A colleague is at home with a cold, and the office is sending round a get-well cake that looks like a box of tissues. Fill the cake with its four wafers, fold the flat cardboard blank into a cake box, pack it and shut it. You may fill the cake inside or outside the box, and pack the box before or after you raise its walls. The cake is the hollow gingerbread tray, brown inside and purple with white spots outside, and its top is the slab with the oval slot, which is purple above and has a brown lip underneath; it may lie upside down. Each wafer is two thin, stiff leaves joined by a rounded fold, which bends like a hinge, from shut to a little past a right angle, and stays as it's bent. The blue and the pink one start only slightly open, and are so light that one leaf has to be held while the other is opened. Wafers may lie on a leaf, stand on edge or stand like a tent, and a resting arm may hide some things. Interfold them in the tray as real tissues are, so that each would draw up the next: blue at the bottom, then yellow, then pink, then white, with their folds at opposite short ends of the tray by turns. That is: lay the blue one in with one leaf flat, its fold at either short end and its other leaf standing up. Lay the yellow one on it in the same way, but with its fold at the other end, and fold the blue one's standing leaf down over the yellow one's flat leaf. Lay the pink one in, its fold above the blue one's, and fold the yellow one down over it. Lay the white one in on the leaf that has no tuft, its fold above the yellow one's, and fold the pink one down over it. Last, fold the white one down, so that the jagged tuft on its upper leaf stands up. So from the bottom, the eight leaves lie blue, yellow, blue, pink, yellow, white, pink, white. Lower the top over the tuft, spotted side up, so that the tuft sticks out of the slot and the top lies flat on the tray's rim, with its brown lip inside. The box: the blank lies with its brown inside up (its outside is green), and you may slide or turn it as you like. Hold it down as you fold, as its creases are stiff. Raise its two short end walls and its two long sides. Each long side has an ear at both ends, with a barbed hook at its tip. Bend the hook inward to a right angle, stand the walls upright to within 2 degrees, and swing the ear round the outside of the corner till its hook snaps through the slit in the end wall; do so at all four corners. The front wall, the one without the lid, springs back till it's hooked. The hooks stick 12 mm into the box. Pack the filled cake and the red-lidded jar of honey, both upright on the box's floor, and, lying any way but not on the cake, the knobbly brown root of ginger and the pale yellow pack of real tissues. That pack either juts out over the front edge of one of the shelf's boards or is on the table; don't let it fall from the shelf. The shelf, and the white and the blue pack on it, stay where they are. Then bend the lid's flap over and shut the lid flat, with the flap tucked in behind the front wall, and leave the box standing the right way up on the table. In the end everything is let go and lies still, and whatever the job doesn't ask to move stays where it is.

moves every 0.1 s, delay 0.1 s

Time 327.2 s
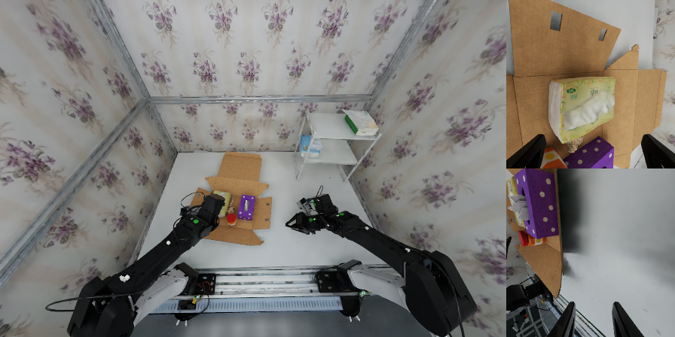C550 R539683320429569514568572490034 L452672339483571568512433573090

R461493514502502521500
R469490513504501517500
R475490510504501514500
R481490509503500511500
R486491507503500508500
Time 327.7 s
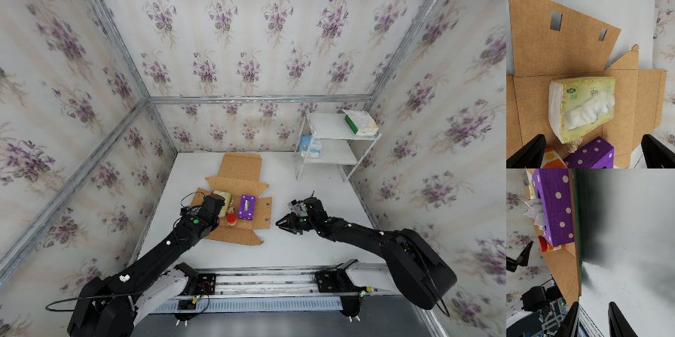C550 R528685322418555515553584487029 L452672339483571568512433573090

R491492505503499506500
R493494503502499504500
R495496502502499503500
R495498501
R496498501
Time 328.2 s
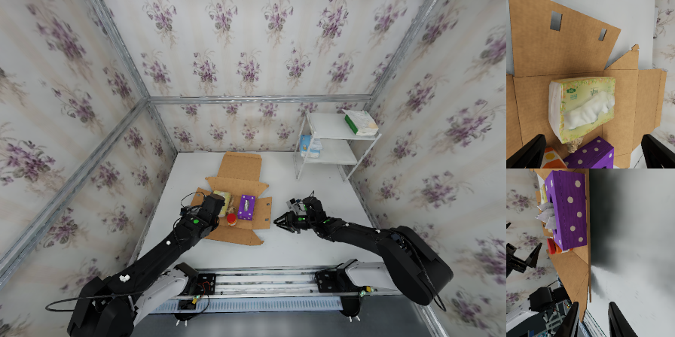C550 R526683324416551516550586488029 L452672339483571568512433573090

R496498500
R496498500
R496498500
R496498500
R497498501
R497498501
R497499500
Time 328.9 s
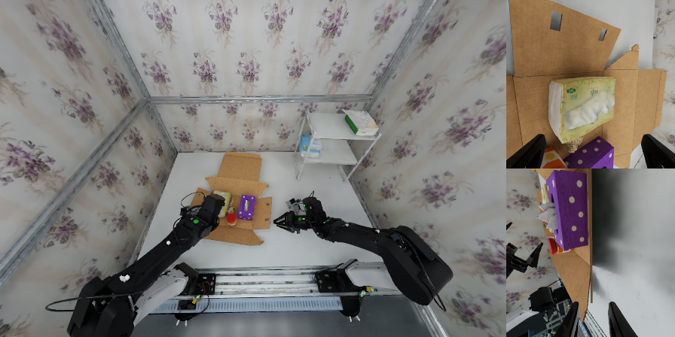C550 R526683324416551516550586488029 L452672339483571568512433573090

R497499500
R497499500
R498499500
R498500500
R498500500
R498500500
R498499500
R498499500
R498499500
R498499500
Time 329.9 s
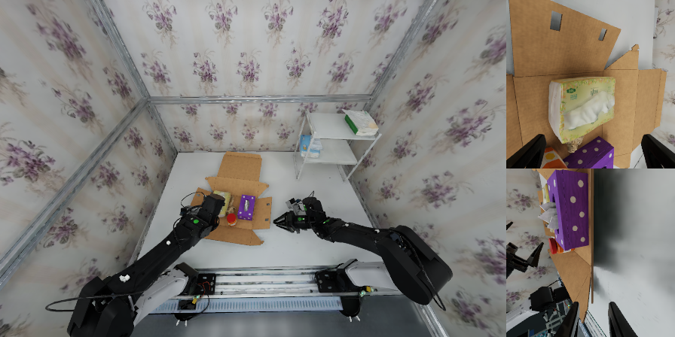C550 R526683324415551516549586489029 L452672339483571568512433573090

R492503502
R487507503500499502500
R481510505
R478508509
R477504512504501502500
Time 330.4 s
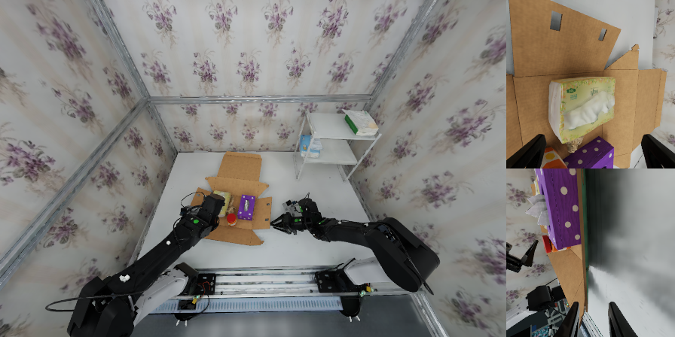C550 R521688322415551511550586487029 L452672339483571568512433573090

R478501515505502502500
R482496517506503502500
R486495517506504502500
R491493515505504502500
R494494513504503501500
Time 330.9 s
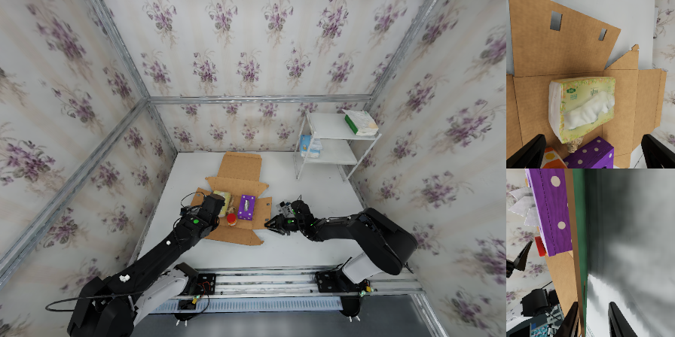C550 R516691323414550512549586489029 L452672339483571568512433573090

R496493512504503501500
R496494511503502501500
R497495510503502500500
R497495509503502500500
R497495509503502500500
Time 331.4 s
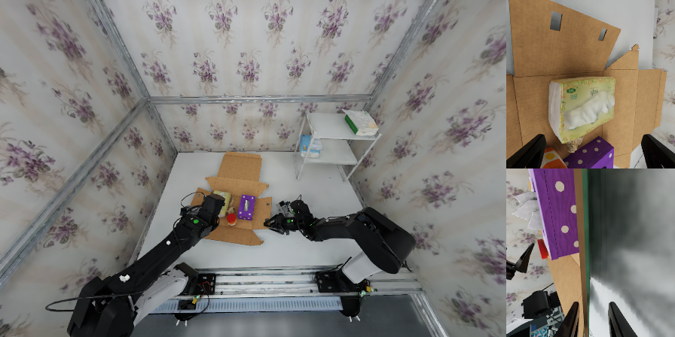C550 R515690324414550513548587489029 L452672339483571568512433573090

R497495509503502500500
R497495509503502500500
R497495509503502500500
R497495509502502500500
R497495509502502500500
R497495509503502500500
R498496508502502500500
R498496508
R498496508
R498496508
R498496508
R498496508
R498497507
R499498505
R500500502
hold
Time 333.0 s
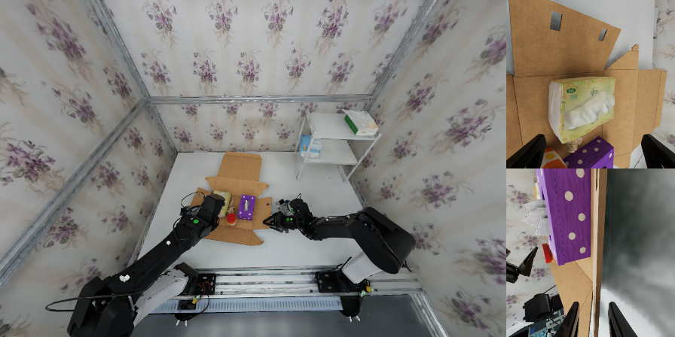C550 R514689326414549515548587490029 L452672339483571568512433573090

R501501501500500500471
R500501501500500500471
R500501500500500500489
hold
hold
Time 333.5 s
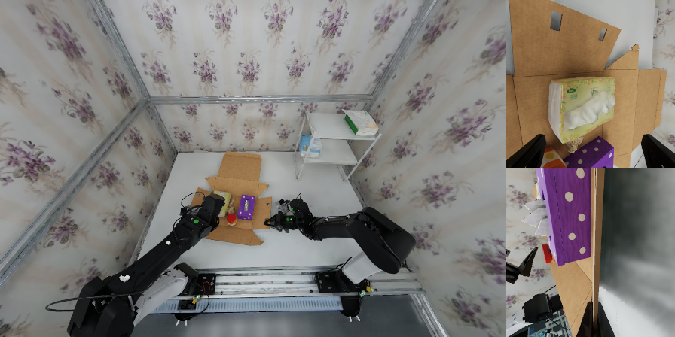C550 R514689326414549515548587490003 L452672339483571568512433573090

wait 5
R499499501499500496497
R498497501499500493497
R497495500498501488497
R499494498497501485497
R500493498497501483497
R501493498497500482497
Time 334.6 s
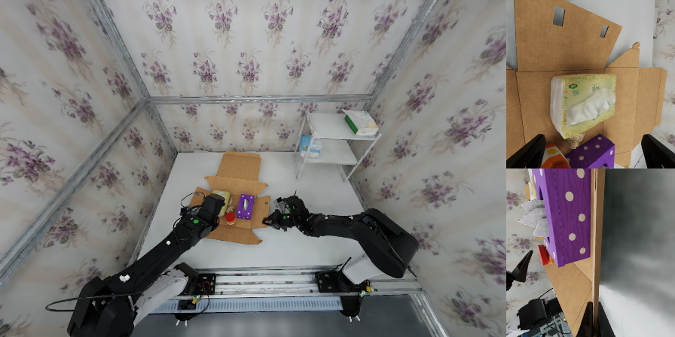C550 R512688327419557515556582489003 L452672339483571568512433573090

R501493497496500481497
R501494496496500480497
R501494495496501479497
R502494496496500479497
R502496496496500478497
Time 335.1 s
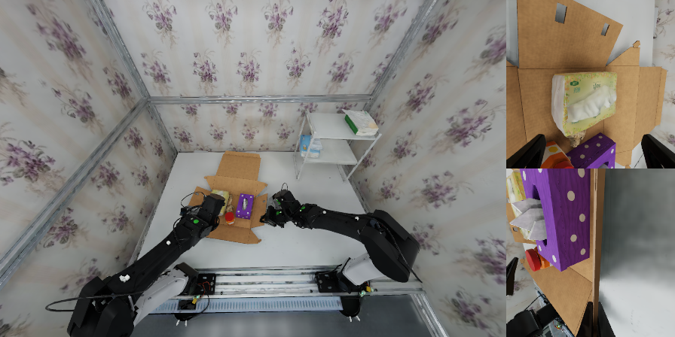C550 R509684327433573512572568486003 L452672339483571568512433573090

R502497497496500478497
R502498497497500479497
R503497497497500479497
R503497496496500480497
R503497496496500480497
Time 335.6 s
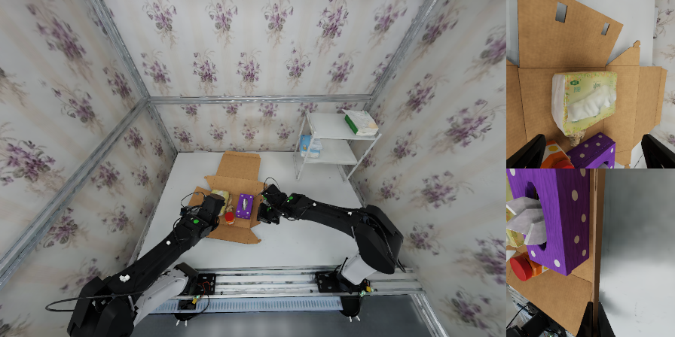C550 R505682328454588509587547484003 L452672339483571568512433573090

R504497495496500480497
R504498494496500480497
R505498494495501481497
R506498493495501481497
R507499493495501481497
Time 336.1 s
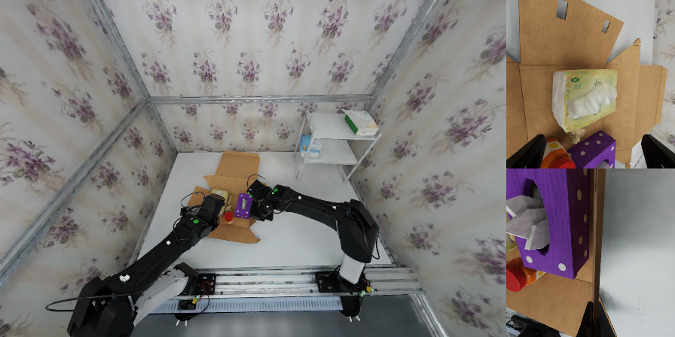C550 R501681329470595507594531483003 L452672339483571568512433573090

R508499493495500481497
R509499492495500481497
R510500492495500481497
R511500492495500481497
R512500492495500481497
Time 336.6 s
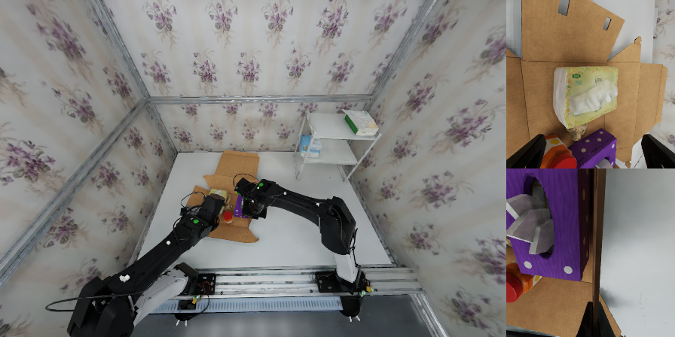C550 R497680330485599504597515482003 L452672339483571568512433573090

R512500491495500482497
R514500491495500482497
R515500490496500484497
R516500490496500486497
R518501490496500488497
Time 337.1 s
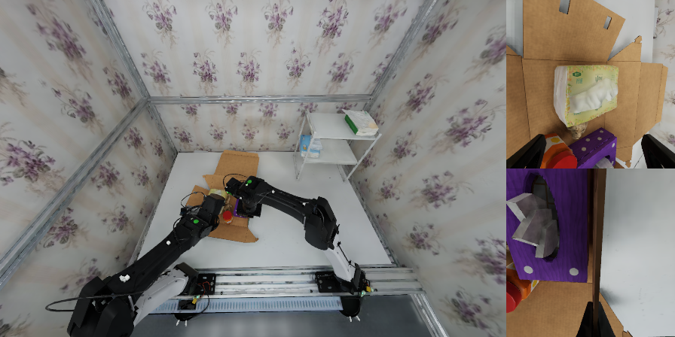C550 R495680331497600502598503482003 L452672339483571568512433573090

R518501490496500488497
R518501490496500489497
R518501490496500489497
R519501490496500489497
R519501490497500490497
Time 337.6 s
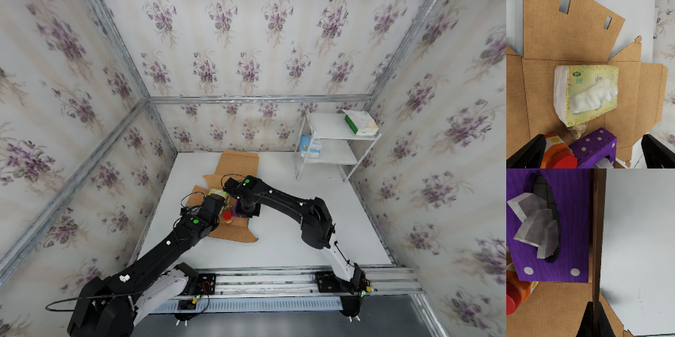C550 R494680331500600502598501482003 L452672339483571568512433573090

R519501490497500490497
R519501490497500490498
R519501490497500490498
R519501490497500490497
R519501490497500490497
R519501490497500490497
R519501491497500490497
R519501491497500491497
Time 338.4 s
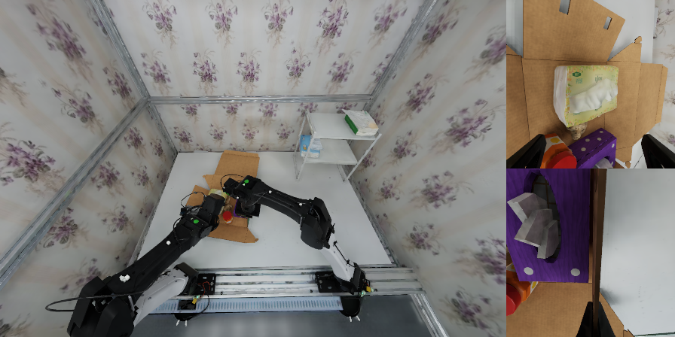C550 R494680330500600502598500481003 L452672339483571568512433573090

R518501493497500491498
R518501493497499491498
R518501493497499491498
R518501493497499492497
R518501493497499492497
R518501493497499492497
R518501493497499492497
R518501493497499492498
R518501493497499492497
R518501493497500492497
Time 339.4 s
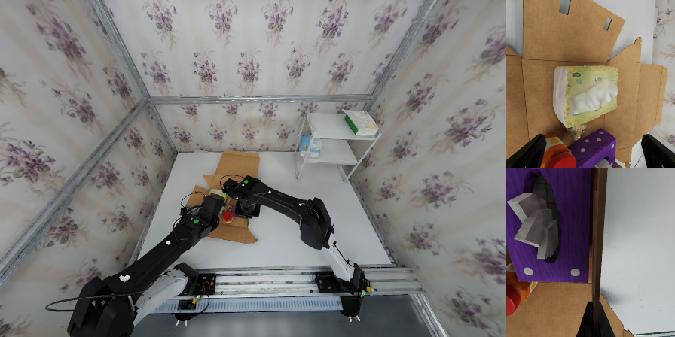C550 R495680330501600502598499481003 L452672339483571568512433573090

R517501493497500492498
R514501494497500494497
R510501496497500495497
R506501497498500498497
R504500498
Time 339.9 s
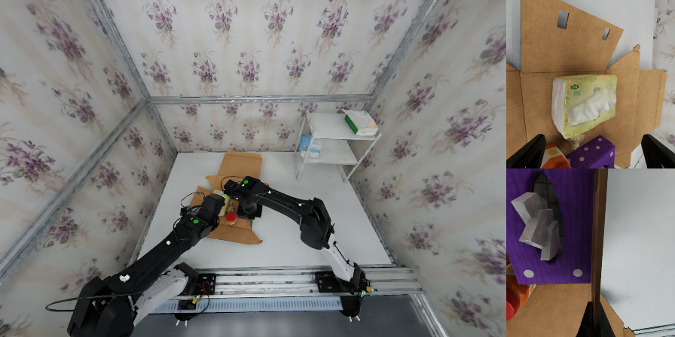C550 R499680329508600501598492482003 L452672339483571568512433573090

R501501498
hold
hold
hold
hold
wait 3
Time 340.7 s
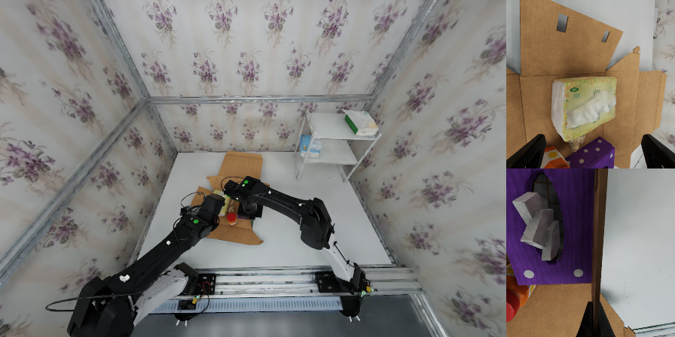C550 R499680329508600501598492482003 L452672339483571568512433573090

hold
hold
R499500498 L497497498499504502500
L494495497497508504500
R499500498 L490491494495514508500
L487488492494519510500
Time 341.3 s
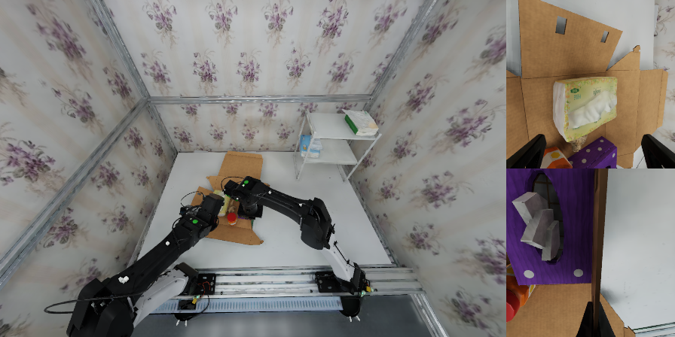C550 R499680329508600501598492482003 L451672338483571568516434573090

R499500498 L487487490493523512500
R499500498 L488488488492525514500
L490489487491527515500
L490490487491528515500
R507499501500499500497 L489490487491528514500
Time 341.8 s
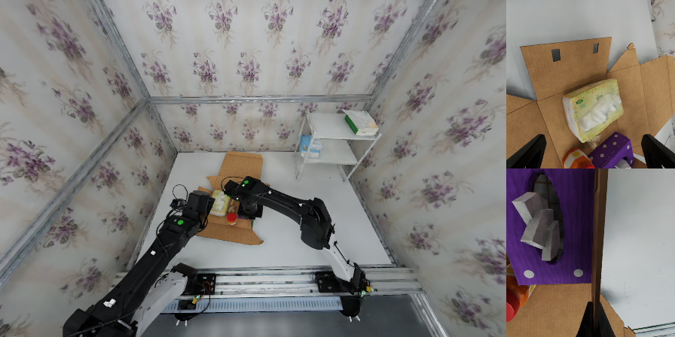C550 R499680329508600501598492482003 L444665335488574566544445571090

R514499503501498500497 L490490487491529514500
R520499503501497499497 L491490487491529514500
R523499505500496499497 L492489486491530514500
R524499508501497500497 L492489486491530514500
R525499510501497500497 L492489486492530514500
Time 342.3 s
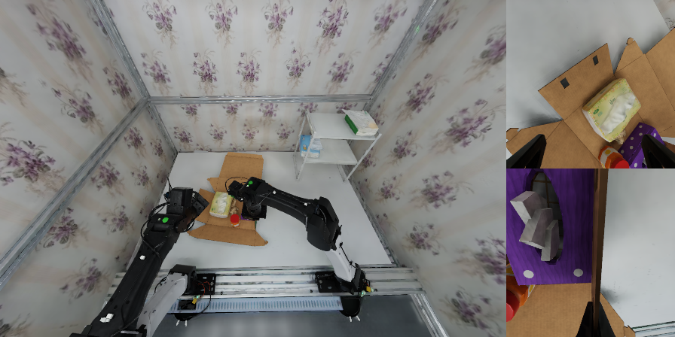C550 R504680327508600499599492486003 L437661332493580560571462559090

R527499511502497500497 L492490486492530513500
R526499513503497500497 L492492486491529513500
R526499513503498500497 L492492487491529513500
R525499515504498499497 L492491487491529513500
R525499515504498499497 L492491487491528512500
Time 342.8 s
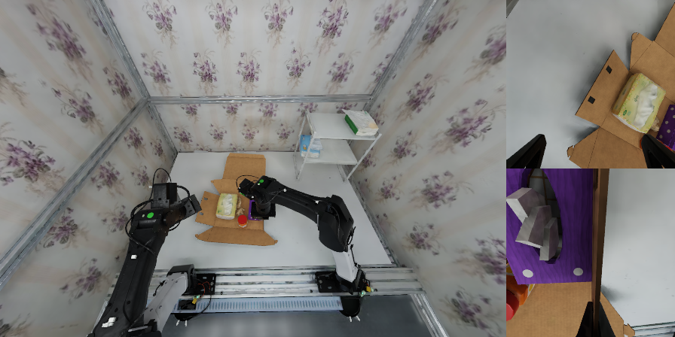C550 R513680328508600497599492491003 L431656328495584554589479541090

R526499516505498499497 L492491487492528512500
R527499516505498499497 L494492488493525510500
R528499517506498499497 L496493489493523509500
R528498518506497498497 L498494491495520507500
R528498519506497498497 L498495493496517505500
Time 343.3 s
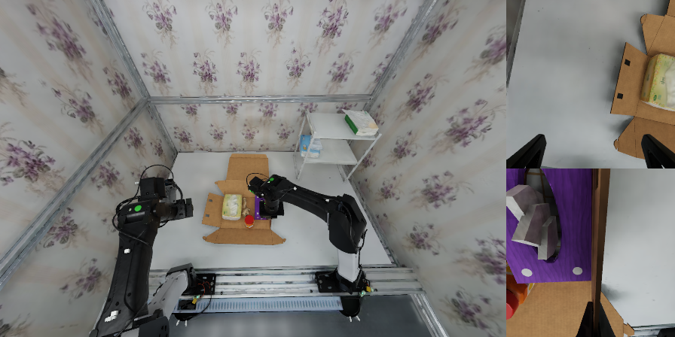C550 R521680329506600496600493495003 L426652324496588547599496516090

R528498519507497498497 L499497494497513503500
R529498519507497498497 L501498496498510501500
R529498520508498498497 L503498498499507500500
R529498521508497497497 L503498498500505499500
R529499521509497497497 L502497500501504499500
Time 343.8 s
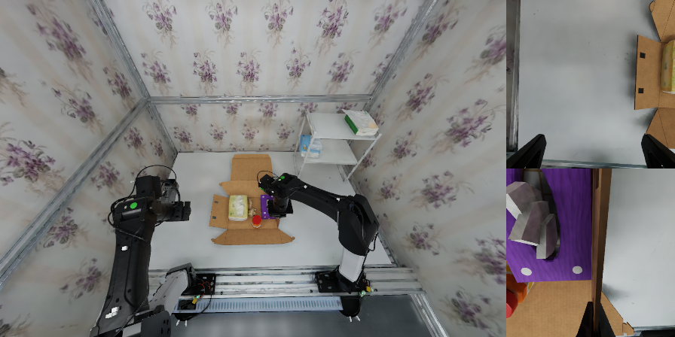C550 R530680330506600494600494500003 L425651322496590543600502504090

R529499522509497497497 L502498500501503498500
R523499521509498497497 L502498501
R521499522509498497497 L503498501
R519499521510498496497 L504498501501501498500
R519500521510499496497 L504497502
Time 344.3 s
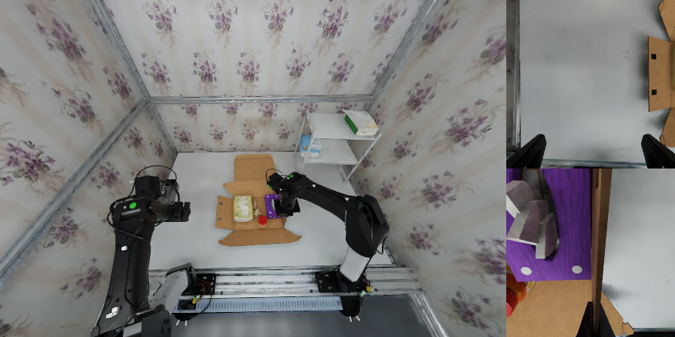C550 R537680331505600494600496504003 L425652322496590543600503502090

R512500520509501496497 L503497502
R506500520509502496497 L502498501
R502500519509503497497 L503498501
R501500519509503497497 L503498501
R498500519509504497497 L503498501
R496500519508504497497 L503498501
R496500519508504497497 L503498501
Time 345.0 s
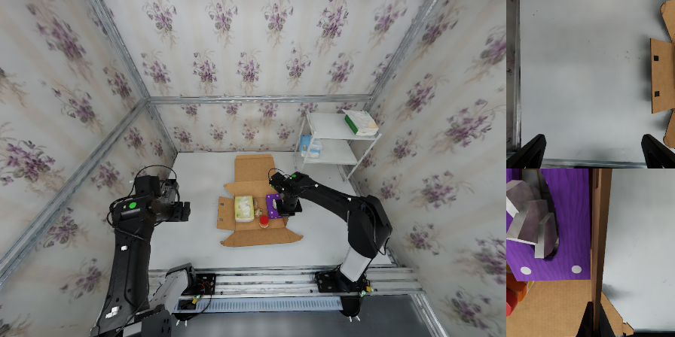C550 R539680331504600494600496505003 L425651322496590543600503502090

R497500520508505498497 L503498501
R497500519508504499497 L503498501
R497500519508504499497 L502499501
R497500519508504499497 L502499501
R497500519508504499497
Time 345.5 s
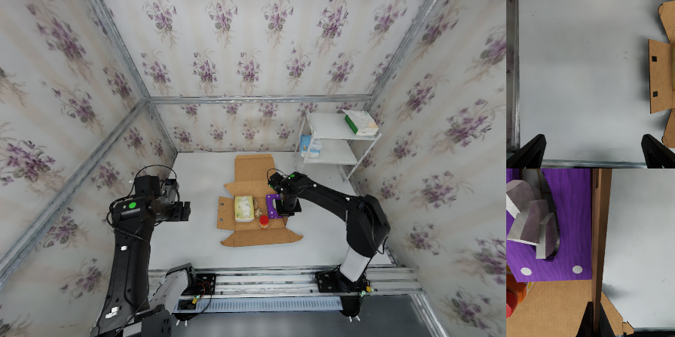C550 R538680331506600494600494505003 L425651322497590543600502502090

R497500519508504499497
R497500519508504499497
R497500518508504499497
R497500517508504500497
R498500517508503500497
